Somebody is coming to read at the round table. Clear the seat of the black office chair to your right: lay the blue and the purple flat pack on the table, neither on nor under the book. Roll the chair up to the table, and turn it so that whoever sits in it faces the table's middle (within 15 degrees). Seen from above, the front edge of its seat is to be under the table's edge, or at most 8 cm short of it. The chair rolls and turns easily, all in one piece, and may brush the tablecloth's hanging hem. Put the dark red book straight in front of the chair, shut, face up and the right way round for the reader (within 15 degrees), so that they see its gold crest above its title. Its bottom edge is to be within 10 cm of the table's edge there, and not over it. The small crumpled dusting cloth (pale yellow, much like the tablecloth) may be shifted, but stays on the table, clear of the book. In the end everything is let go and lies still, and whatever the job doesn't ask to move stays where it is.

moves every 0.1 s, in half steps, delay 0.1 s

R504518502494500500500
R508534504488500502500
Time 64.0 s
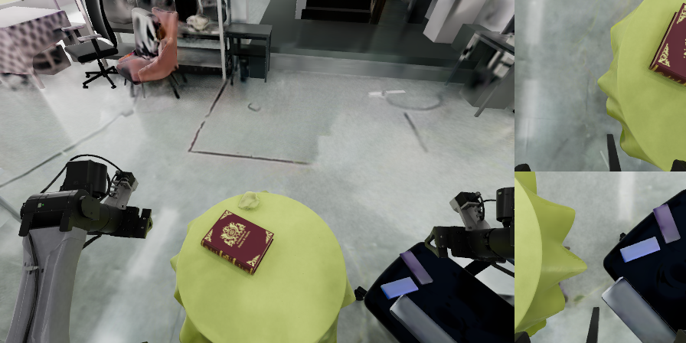C545 R624639326503589546600500493092 L423638335500589546600503495092

R515572508477502504495
R523600512467502504495
R529628512460502505491
R533640514457502505494
R535646510456502503492
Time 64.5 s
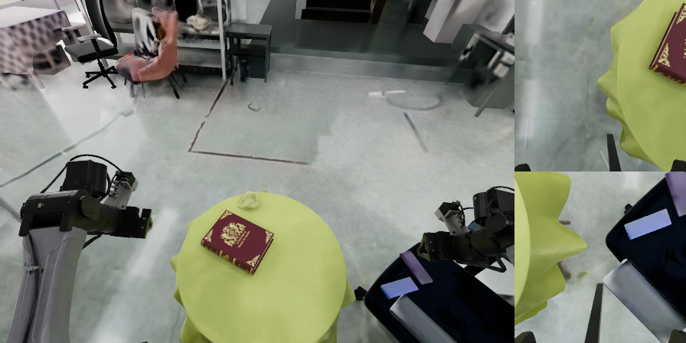C545 R627659327498597523600504491083 L423638335500589546600503495092

R535648507457502502494
R534648503457502499492
R534648500457504499495
R533642496460504500495
R532638491462504498500
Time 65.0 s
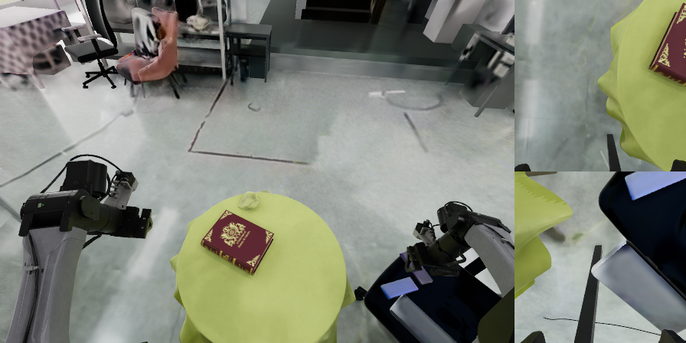C545 R632690329495600494599504488072 L423638335500589546600503495092

R527622485466504497500
R523608483472504498500
R517580483479504497500
R511560482485504497500
R507534484487504498500
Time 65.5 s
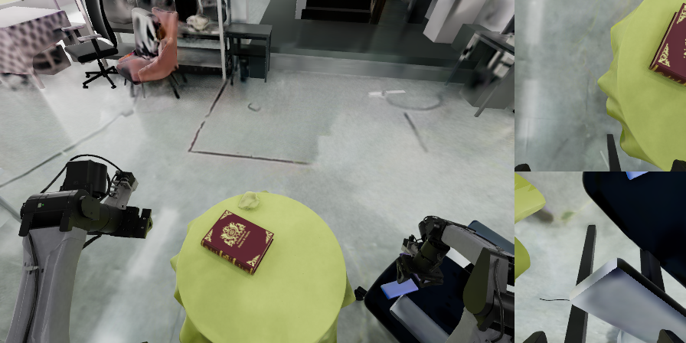C545 R636711328495598479599502487071 L423638335500589546600503495092

R503518482489504499500
R502510480489504499500
R499506477490504501500
R499506477488504502500
R498506476488504502500
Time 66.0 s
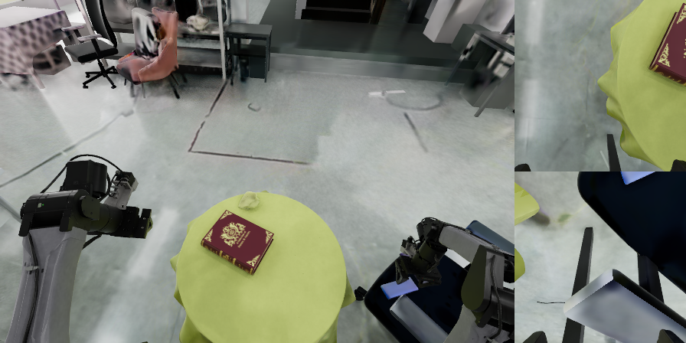C545 R637713329496598480599501486071 L423638335500589546600503495092

R498504476488504502500
R495502478490502501500
R494500481491500502500
R494498484491500502500
R495498488494500502500
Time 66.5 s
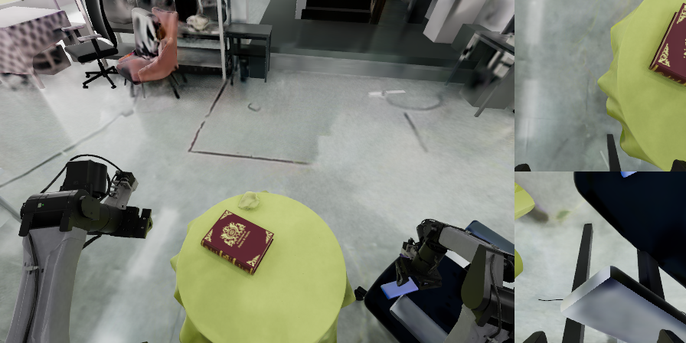C545 R637713327496597477599500485071 L423638335500589546600503495092

R496498493
R499498498
hold
hold
hold
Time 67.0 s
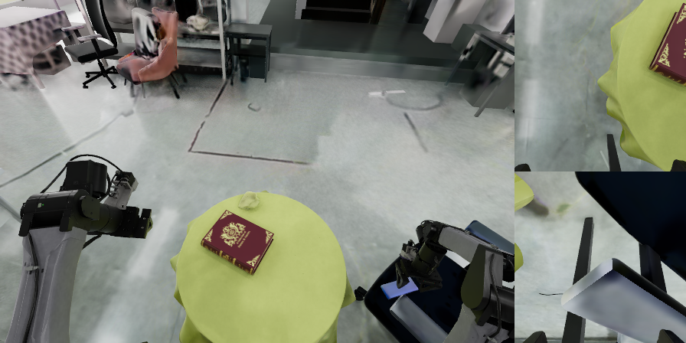C545 R636714325495596474599501485071 L423638335500589546600503495092

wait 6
R503518503
R504538505
R508572506
R512602511
R517616514506500498500
R520616520510500497500
R517592517513498494500
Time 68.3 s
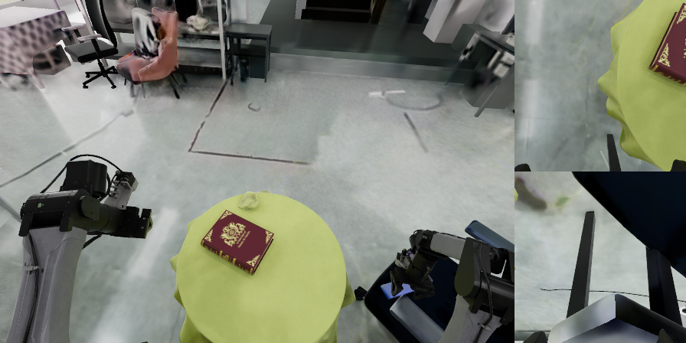C545 R636730323493595469599502483071 L423638335500589546600503495092

R516572510516498494500
R512542498513496494500
R508524488512496495500
R501514476506496498500
R494504465500496500500
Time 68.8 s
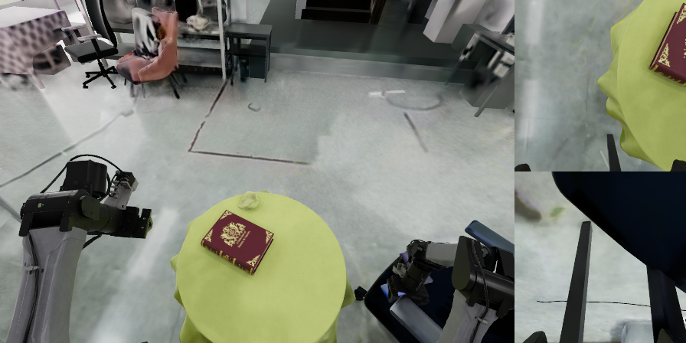C545 R638740321497596473599499484071 L423638335500589546600503495092

R489494457493496504500
R483488443487496506500
R480488427484496509500
R480486415481494508500
R481486403481490508500
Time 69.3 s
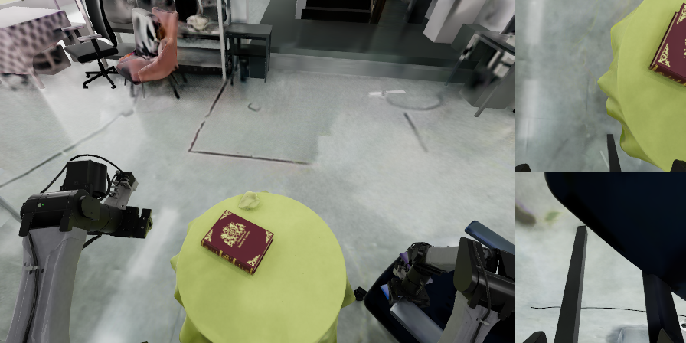C545 R638740319498597476599498485071 L423638335500589546600503495092

R481486391481488508500
R483486378481486508500
R485486374482484507500
R488486368482480507500
R492486370484478506500
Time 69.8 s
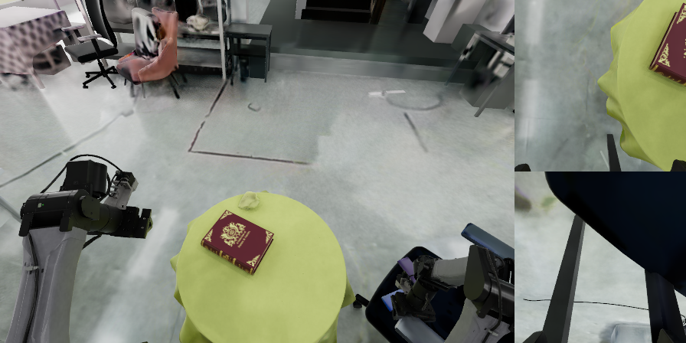C545 R637740305497596474600500490071 L423638335500589546600503495092

R496486375487476503500
R500486379488476502500
R506486390490476501500
R510488397492474499500
R512488409493474498500
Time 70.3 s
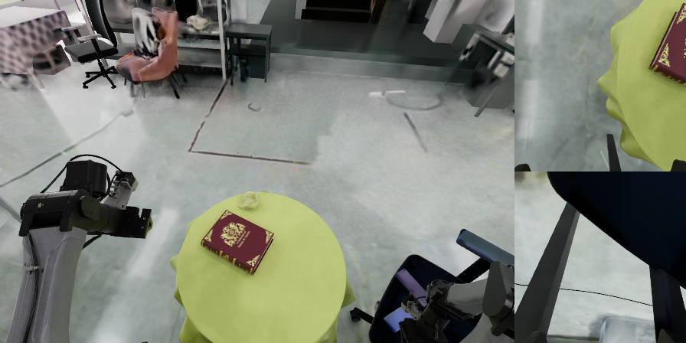C545 R637739286496596472600503498071 L423638335500589546600503495092

R515490419493474495500
R518490432493476495500
R516490439493478495500
R517492462498480494500
R518492484502482493500
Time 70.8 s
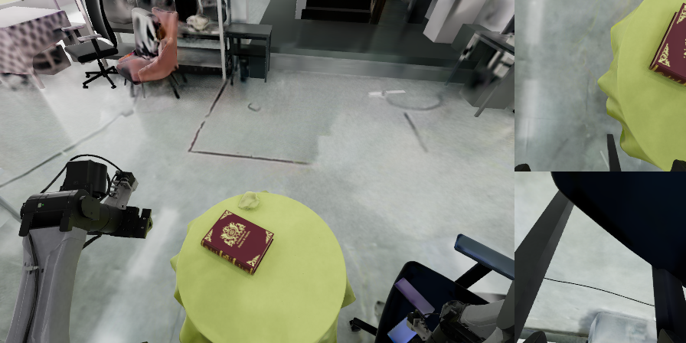C545 R638739275497596472600505505071 L423638335500589546600503495092

R516482515504484492500
R515470540508486491500
R516438550508488491500
R514408556508492491500
R511400543506498495500
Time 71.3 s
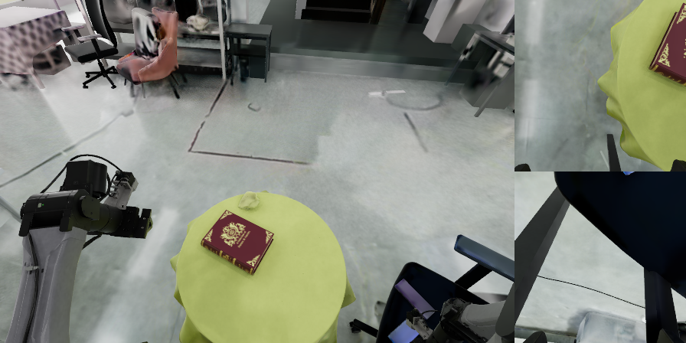C545 R640731281503597476599500513071 L423638335500589546600503495092

R498406523
R488440502
R485464497
R490480501
R498484510
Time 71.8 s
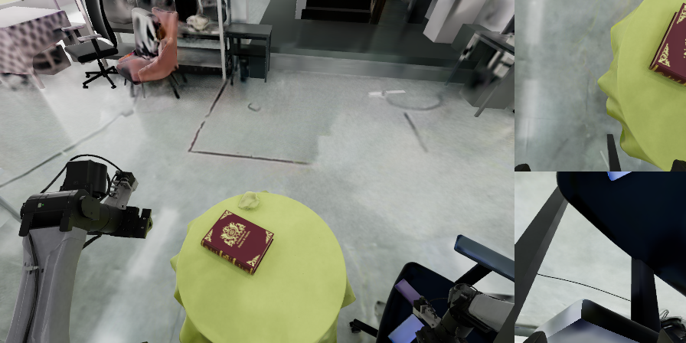C545 R639723281500596472599503512071 L423638335500589546600503495092

R503486516507500496500
R506486519507500496500
R507488518507500496500
R506492513505500496500
R501498504
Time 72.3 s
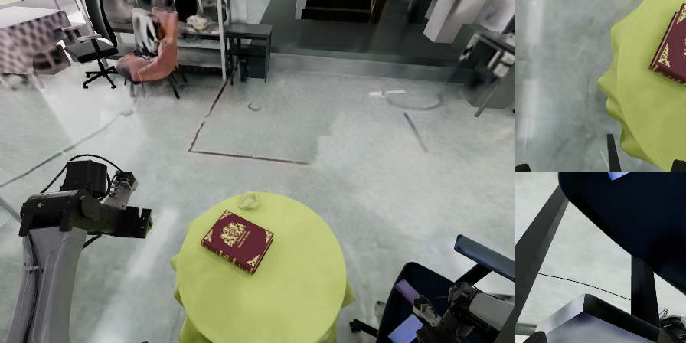C545 R640721282502597474599501512071 L423638335500589546600503495092

hold
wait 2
R509496516504498502500
R514490532507496505500
R537494571511490509506
R550504602513482515506
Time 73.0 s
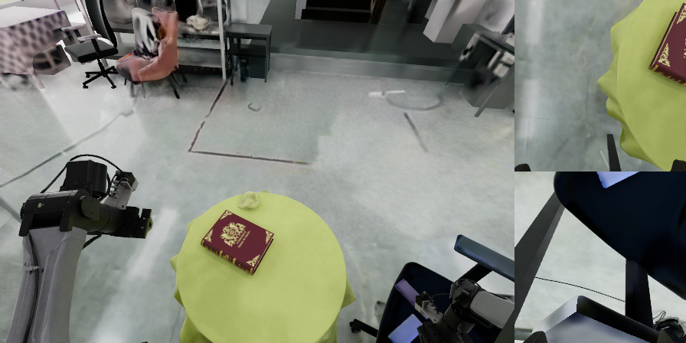C545 R645719290504598479599499512074 L423638335500589546600503495092

R563534620511474519508
R568554626511466522505
R573570627511460517508
R582576630513456512505
R585576627516456507505
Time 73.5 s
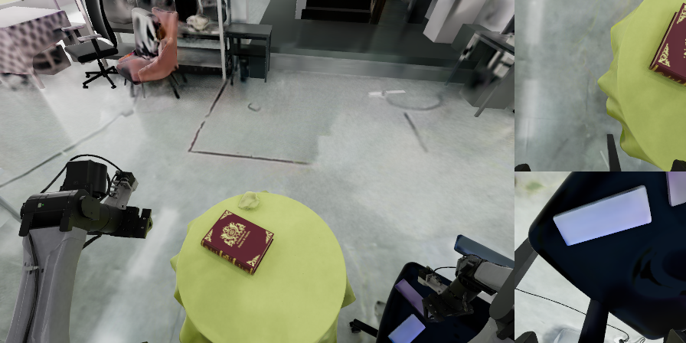C545 R660726312499599484596506527085 L423638335500589546600503495092

R587576631518456503500
R574576615520462502500
R564578603520466502500
R541574576517472504500
R528570558515478503500
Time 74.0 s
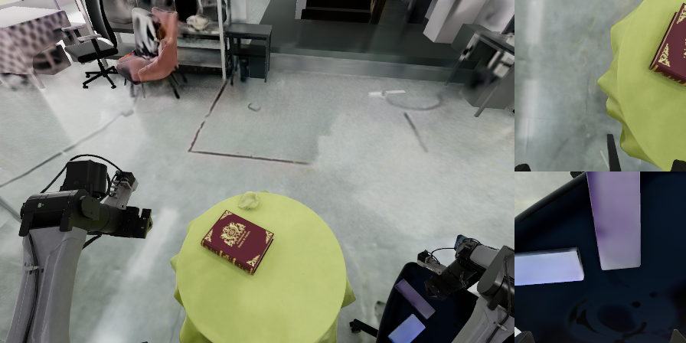C545 R675736334501600493589502545087 L423638335500589546600503495092

R513554534511484504500
R505542522508488504500
R504534517507490502500
R504532515507492502500
R503534513507492502500
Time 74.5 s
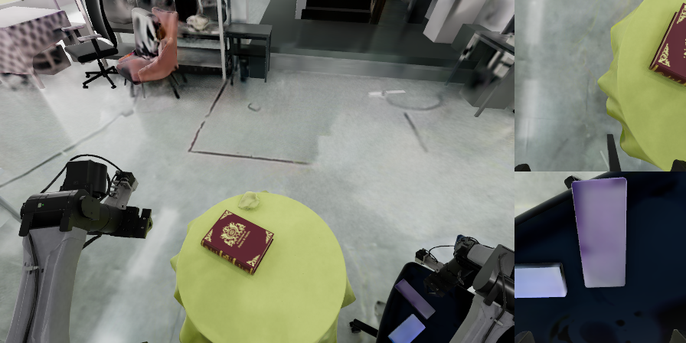C545 R677739336501600496587502549087 L423638335500589546600503495092

R503534513507494502500
R503528510506496500500
R504518507
R505506506
R504500502
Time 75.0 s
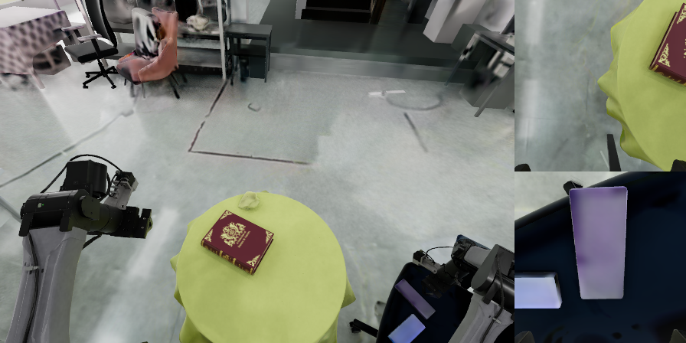C545 R677743338500600498586501551087 L423638335500589546600503495092

hold
hold
R497500497
R497500497
R497500497
R499500496
R499500496
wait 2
R496520498
R496542498498498501500
R493576498
R493602501498496501500
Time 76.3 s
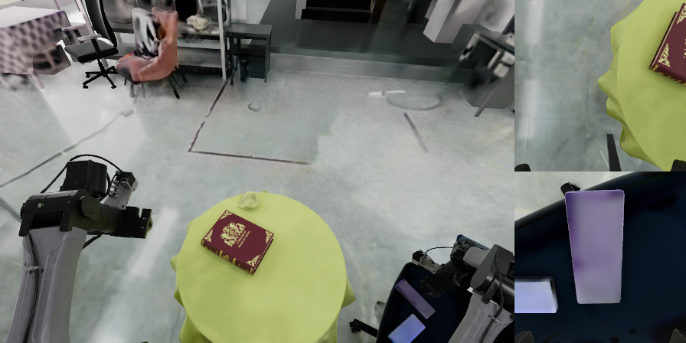C545 R676748338499600498586502551087 L423638335500589546600503495092

R495612504
R500610513503496497500
R508588522508496494500
R513570528509496492500
R512548527509496492500
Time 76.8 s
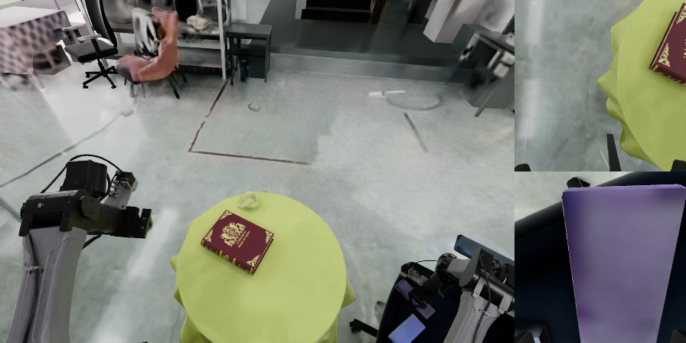C545 R674770335497600495586505551087 L423638335500589546600503495092

R511536525508496494500
R507526520506496495500
R504520517505496496500
R503512516503496497500
R500510513
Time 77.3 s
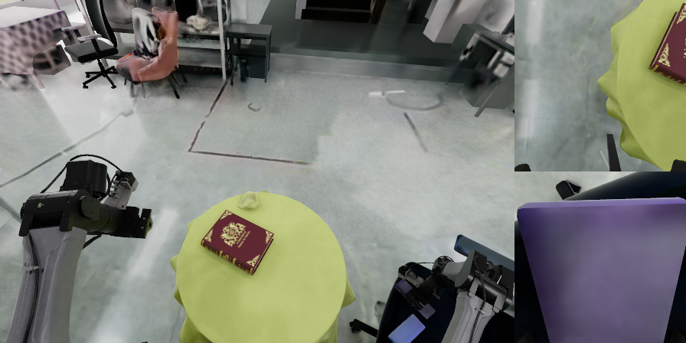C545 R676774337499600497586502551087 L423638335500589546600503495092

R499510508
R495508507
R495508507
R497508505
R495508504502496499460
R496508501500498500460
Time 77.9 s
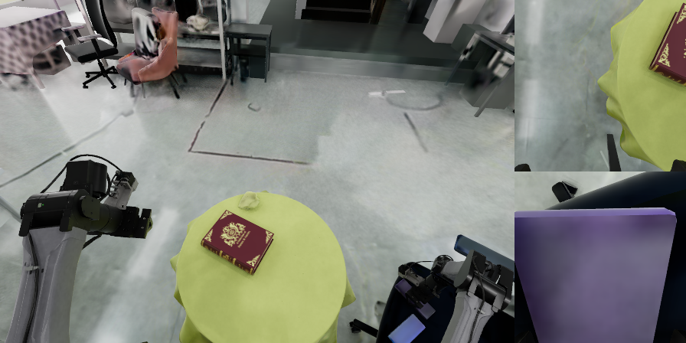C545 R677775339501600499585500552070 L423638335500589546600503495092

R490506495500498503477
R491506492498500504483
R491506492498500504483
R492506494500500503483
R492488494
R492470494
R491430492
R491390492
